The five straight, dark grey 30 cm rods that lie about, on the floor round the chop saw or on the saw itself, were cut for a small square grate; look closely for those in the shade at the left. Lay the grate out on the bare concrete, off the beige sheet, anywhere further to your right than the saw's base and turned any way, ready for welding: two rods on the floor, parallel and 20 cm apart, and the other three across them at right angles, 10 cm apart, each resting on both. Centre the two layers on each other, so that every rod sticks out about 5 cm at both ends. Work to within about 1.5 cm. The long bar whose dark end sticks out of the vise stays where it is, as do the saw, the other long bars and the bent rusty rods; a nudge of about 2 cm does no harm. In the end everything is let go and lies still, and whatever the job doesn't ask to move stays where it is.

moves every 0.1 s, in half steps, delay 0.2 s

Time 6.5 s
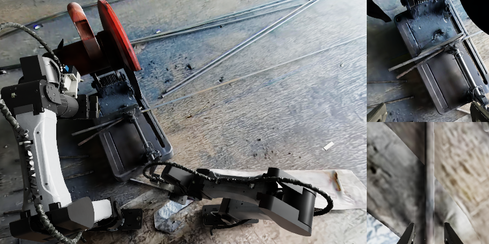C559 R486713299460591511526500596034 L420638343497588548600499506093

R510510497
R510510497
R510510497
R512510497
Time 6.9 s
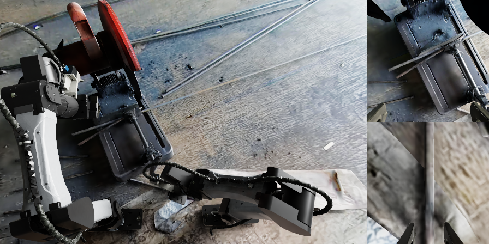C559 R486713299459591511526500596034 L420638343497588548600499506093

R512510495
R512510495
R512510495
R512510497
R512510495
R512510495
R506504498498500494467 L492506495500492500460
R500500500498500494467 L481510489500486500460
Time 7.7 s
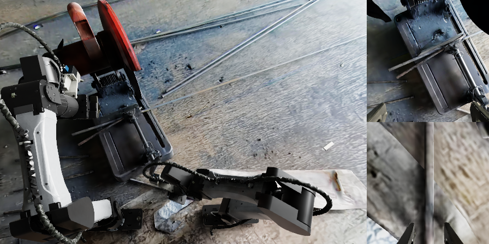C559 R485713299459591511526500596034 L420638343497588548600499506093

R502498502500502494486 L469516484500476500464
R504498502502502494491 L459514481502468502484
R506498502502502494491 L446518478504460502491
R506498502502502494491 L438522478504452504500
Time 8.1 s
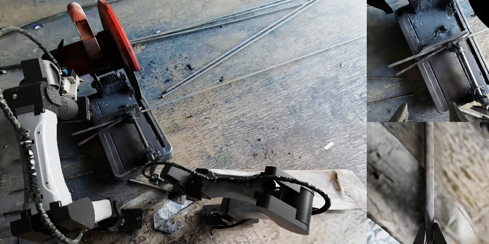C559 R485713299459591510526502597010 L418641341496589546599498512044

R514490499 L428530479504448504500
R522482497 L427532483504444504500
R536466494 L423534487504444504500
R544452491 L423532489504442504500
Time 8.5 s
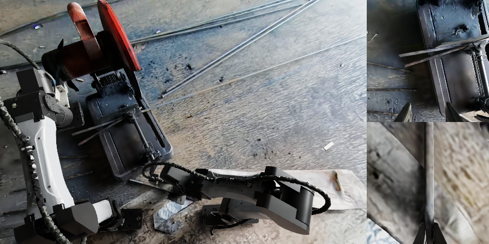C559 R485713299460591510526501597010 L410647337486590542594499533039

R526430494498498502491 L421534491504442504500
R502410500499494508491 L421538493502442504500
R471394510499490514491 L426540497502446504500
R449386513497488518491 L432540499500452502500
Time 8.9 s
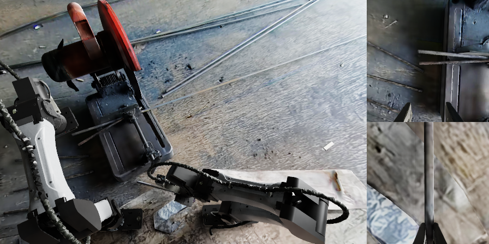C559 R493709297465593510527500596010 L400654335476590536582499557039

R445390514497486520491 L438536498500456502500
R445394514495486518491 L440532498502458504500
R445396516495486520491 L440536498500458504500
R445396516495486520491 L442536496500458502500
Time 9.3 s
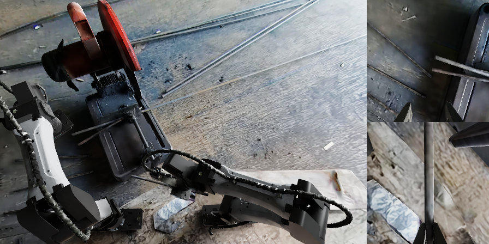C559 R489696299463593508525502597010 L391660335469591529568500574039

R445392520497488522491 L440538496500458502500
R449388521497490522491 L441540494500458502500
R453390523497490522491 L443540494500458502500
R474392532499496520491 L441542492500458502500
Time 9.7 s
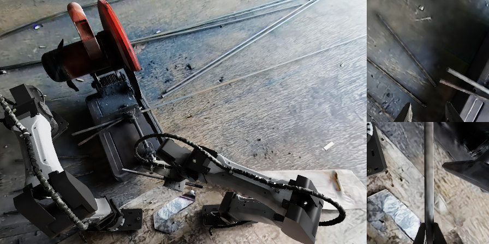C559 R483684303460592505523505597010 L384667335465591522553500585039

R492396537499500520491 L439544492500456504500
R506404536501502518491 L443542490498458504500
R524418536503504516491 L445542490498458504500
R540432535503506514491 L443542488500458504500
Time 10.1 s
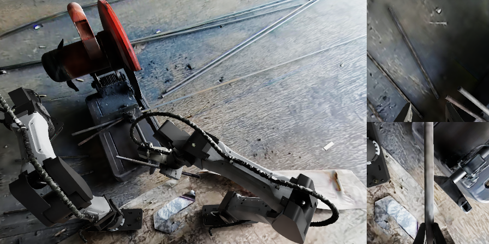C559 R482672309457590505526507596010 L377673335463592515537500593039

R548442535505510512491 L443540486500458504500
R554448534507510514491 L447538485500460504500
R554450534511510515491 L451536485498464504500
R553452537513508515491 L455530485498466504500
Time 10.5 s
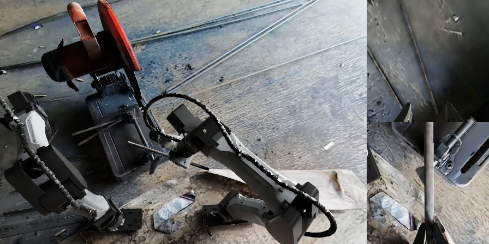C559 R491668316460591508536508593010 L370680334461592508519500598039

R551460539513508513491 L457526485498470506500
R551470539513506511491 L459520487500472506500
R549472541513506511491 L463514488500474506500
R547480545513506511491 L467512488498476506500
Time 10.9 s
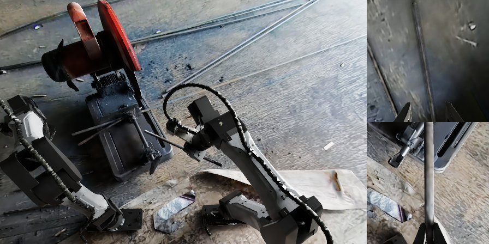C559 R503667323462592513547507588010 L365687333461592502506500600039

R543490547513504511491 L469508490498480506500
R539496549513504509491 L469504490498482506500
R536504556511502509491 L473498492498486506500
R534508564513502509491 L477494491498488506500
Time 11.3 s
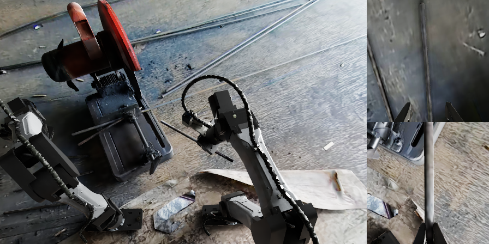C559 R514669330465592518556505582010 L362690333461592499497500600039

R531508568515504509491 L484492493498492506500
R531510572517504509491 L484492493498494506500
R531510574517504511491 L484492493498494506500
R533510576517504511491 L485492491496494504500
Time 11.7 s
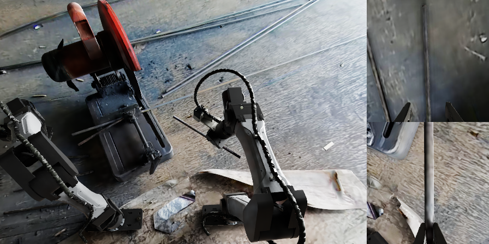C559 R523674337468593518563506578010 L361690333461592499494499600039

R535510576517504509491 L487494493496494504500
R537510576519504509491 L492496495
R537506576519504509491 L500500494
R541504577521506509491 L504502494
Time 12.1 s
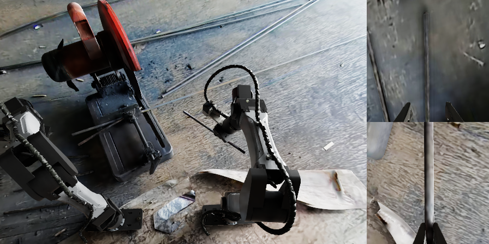C559 R531681345470593520568506573010 L359689332458591498492499600039

R545500579523506509491 L504502496
R547494581525508508491 L504502498
R552490585524508506491
R554488587524508506491
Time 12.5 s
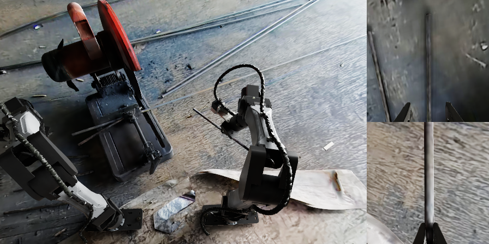C559 R540688352472594520573507568010 L359689332458591496491500600039

R554488585524506504491
R556494582524506504491
R555498579522506505491
R553498577522506503491
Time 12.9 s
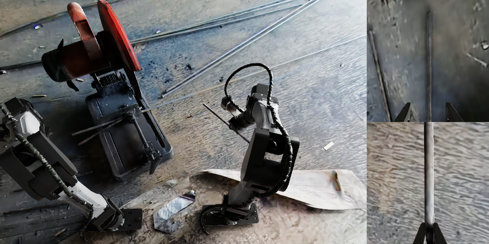C559 R550694360474594523578506562010 L359689332458591496491501600039

R536486566522502503491
R528482560522500503491
R524482557520498503491
R526486554520500503491
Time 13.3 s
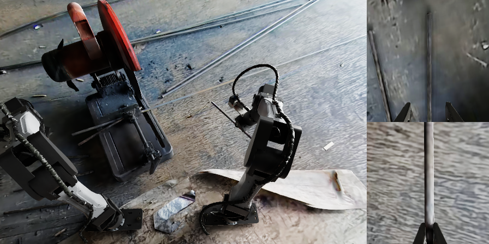C559 R557699365476594525582506558010 L359689332458591496491501600039

R525486550518500503491
R519482547518498503491
R517478547518498501491
R517476547518498501491
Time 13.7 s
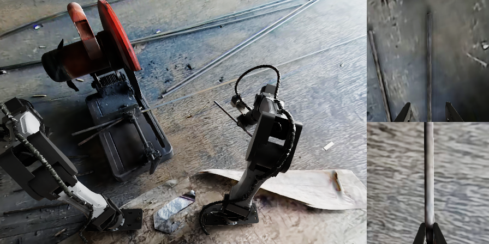C559 R561703368476594525583506556010 L359689332458591496491501600039

R517478545518498501491
R519478543518498501491
R517478541518498501491
R512474537518498501491
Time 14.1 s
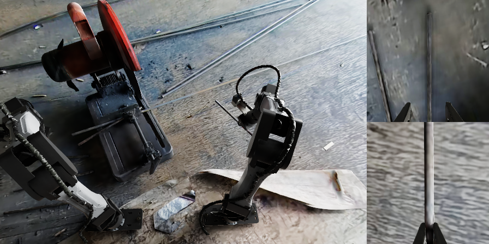C559 R562704370476594526583506556010 L359689332458591496491501600039

R511468537518498501491
R508466536518498501491
R508466534516498501491
R508468534516498501491
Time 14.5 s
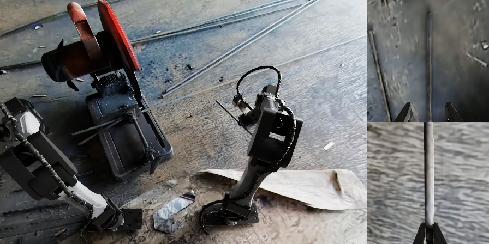C559 R563705371477594526583505555010 L359689332458591496491501600039

R506470530516498501491
R501480520510496503491
R495490508506496504491
R494492504
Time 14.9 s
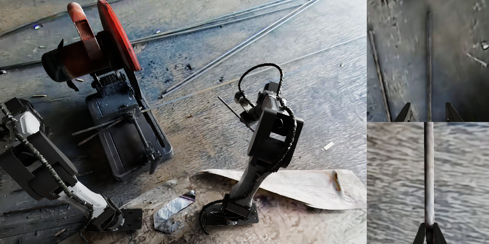C559 R565703374478592531583502555010 L359689332458591496491501600039

R496498500
hold
hold
hold
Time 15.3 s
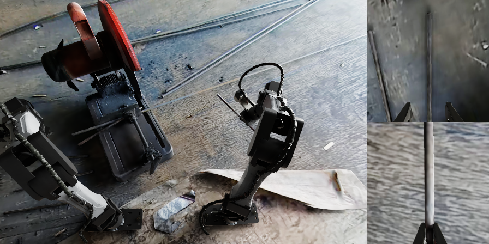C559 R564702375476591533582502557010 L359689332458591496491501600039

hold
R498522502 L498526502
R495544508 L496552502
R487558519 L496578502
R480570525 L496588504
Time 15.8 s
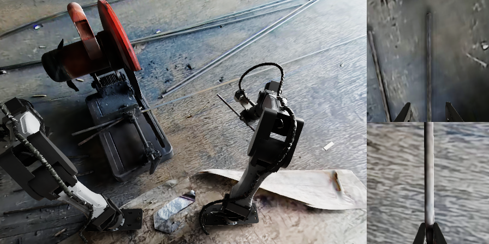C559 R564702376476591534582501557010 L359691332458591496491500600039

R483554517494504502491 L493556509
R481542517 L489544511506500506500
R487532515 L487538513508500505500
R489534517 L491546509506500504500
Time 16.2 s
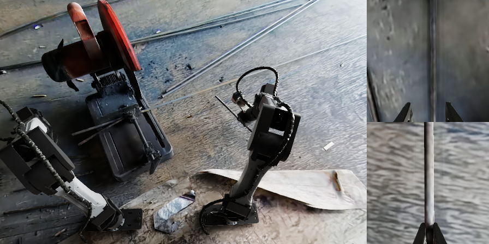C559 R563709379475591533582502557010 L360703331461592493491503600039

R491532511 L494538504
R492524507 L496530504
R496514502 L494524504
R498512502 L496526504
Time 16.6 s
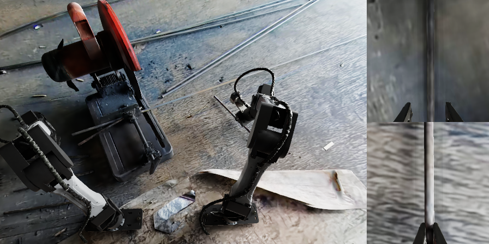C559 R562712381475591533582502557010 L359709331459591495491502600039

R496512500 L498528500
R496512500 L500526500
R498512498 L498524500
R500512498 L498524500
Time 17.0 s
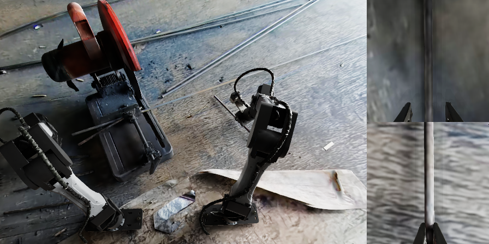C559 R562712381475591534583502556010 L359712332459591495491501600039

R502510496 L500522500
R504506496 L500516500
R502504496 L500510500
R502506494 L502510498
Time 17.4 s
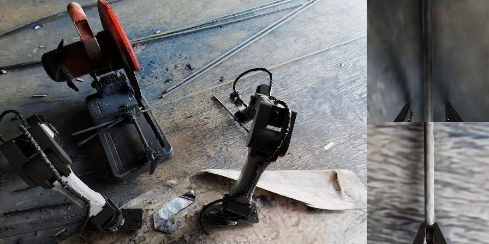C559 R561713382475591534583502556010 L359715332458591496491500600039

R502506494 L502510498
R502504494 L502510496
R500504494 L504510496
R500504494 L504510496
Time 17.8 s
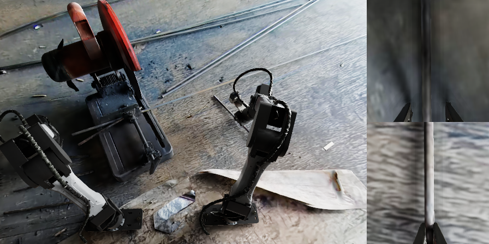C559 R561713382475591534583502556010 L358715332458591496491500600039

R502504494 L504510496
R502504494 L504510496
R502504494 L506510496
R500504494 L506510496
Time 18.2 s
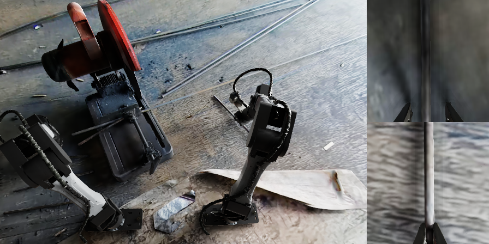C559 R561713382476591534583502556010 L358715333457590497491499600039

R500504494 L506508496
R500504494 L506510496
R500504494 L506508496
R500502494 L506508496
R500502494498500500529 L504504496498500496462
R500500494498500500529 L502500496498500496462
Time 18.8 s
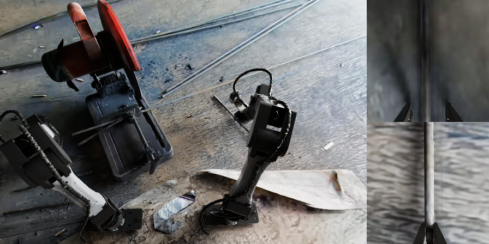C559 R561713382476591534583502556010 L358715333457590497491499600039

R498490496500500500523 L502500496500500496484
R498476504 L502500498500502496492
R506458502 L502500498500502496492
R512442499 L502498498500500496492
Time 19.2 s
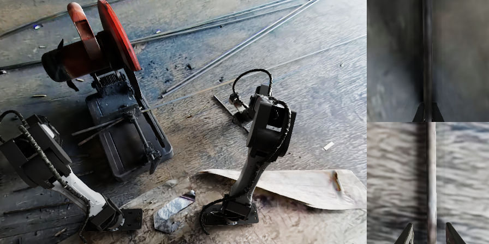C559 R561714381477592532583502555038 L358715332457590496491500600010

R528428494504498502500 L502486498
R542414499508498501500 L502474498
R564410496512496501500 L502454498
R573414487512496501500 L500432500
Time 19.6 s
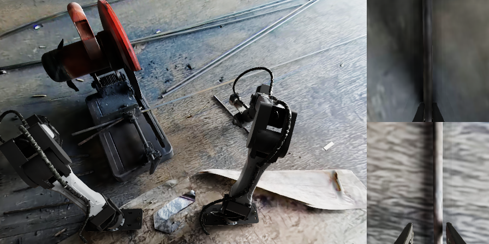C559 R562712378476593527583505555038 L358715332457590496491500600010

R553428488512492503500 L502430500
R549430485512490503500 L513420491502504502491
R551428485512490505500 L521414485504508506492
R549428491514490505500 L519412485505510510491
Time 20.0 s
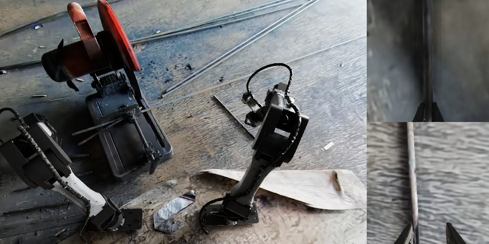C559 R574705374478594527585505553038 L360713331462592494491503600010

R555428488516492505500 L534422474505514508492
R551434485514492505500 L550436465502518506492
R549436483514490505500 L563442458500520504491
R551436483514492505500 L570442461500522506491
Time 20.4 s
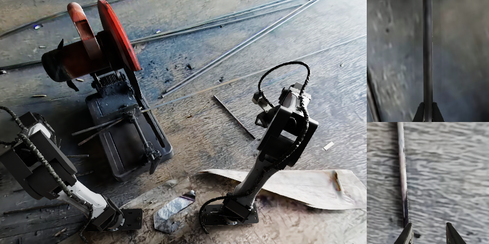C559 R584699370478594527584505553038 L364705327462592497495501600010

R551438483514492505500 L568442465503524508491
R549442481513492507500 L570446469503526508492
R543450481511492507500 L574450471502526506492
R537456482511492507500 L574452473502524504491
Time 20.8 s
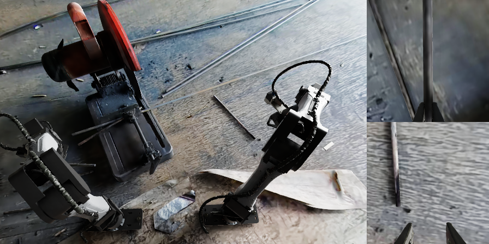C559 R594692365479593529584503554038 L376700319462593500504502600010

R531460484511492507500 L577454475502524504491
R527464486511492507500 L581454479500522502491
R528464492513494507500 L583454482500522502491
R524468492513494507500 L583456486500520502491
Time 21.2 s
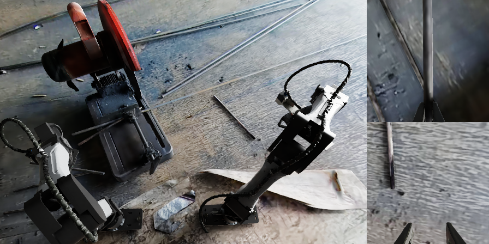C559 R602687360479593529584502554038 L388695314463593506516501599010

R518470497513496507500 L582454493500514500491
R516472499513496507500 L580452499500510500491
R514472503512496505500 L576448503500506502491
R509476507512496505500 L567436518504502504491
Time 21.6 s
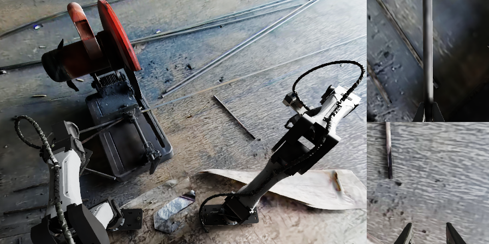C559 R606685357478593529584502554038 L403691314467594510530501595010

R503480510512496505500 L560428526508500505491
R499482512512496505500 L554428530509496507491
R501482514512496505500 L554434530507496508491
R501482514512498505500 L556436530504496506491
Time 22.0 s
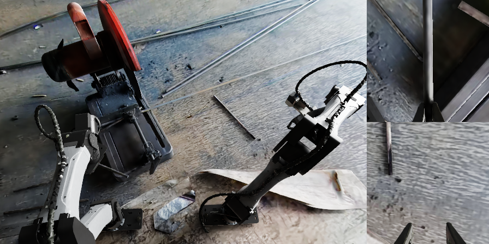C559 R607684356478593529583503555038 L417685318471595512538500592010

R501482514512498505500 L554436532506496506491
R501486512510498505500 L554438530509496507491
R501490508508498503500 L558440528509496507491
R498496506 L558440526509498507491
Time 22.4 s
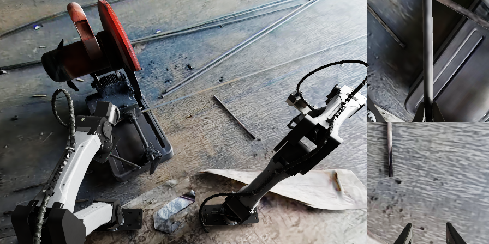C559 R608683357477592531583502556038 L429679325473596513541499591010

L561442520508498505491
L563444516511500507491
L565446510509502507491
L567452506509504507491
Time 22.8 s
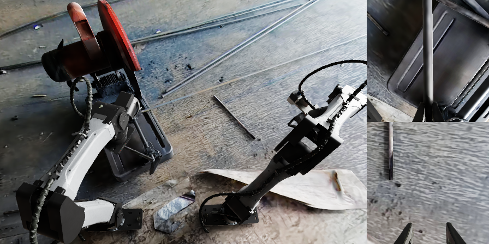C559 R608682358475591534583502556038 L442674330475596515545498589010

L566456504511504507491
L566458502511506507491
L566462502511506507491
L569466505513508509491
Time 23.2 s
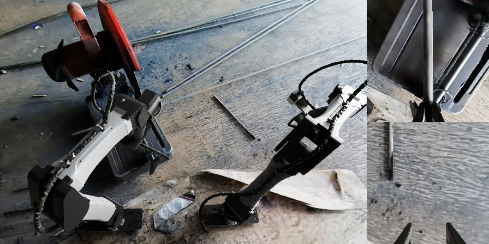C559 R608682358475591534583502556038 L456671332477596517550497587010

L569470505513508509491
L569478509513510509491
L567482516513510509491
L565486518513512509491
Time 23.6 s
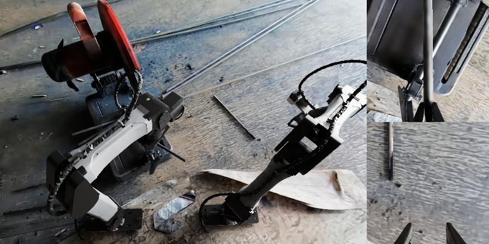C559 R608682358475591534583502556038 L470671333477595519556497583010

L564492526515514509491
L564498534514514507491
L565500542516514507491
L565506548516514507491
